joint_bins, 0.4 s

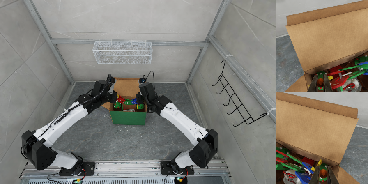R joints 37 84 80 -33 16 13, 371 -81 270, 77 24 -60, 29 -96 -1, 11. L joints -33 84 79 -32 -9 -7, 378 89 272, 75 -31 -59, -38 -93 1, 11. Camera -124 -42 876, 65 -2 -76, -1 -100 2

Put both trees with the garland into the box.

128 128 119 137 128 128 0 128 127 118 136 128 128 0
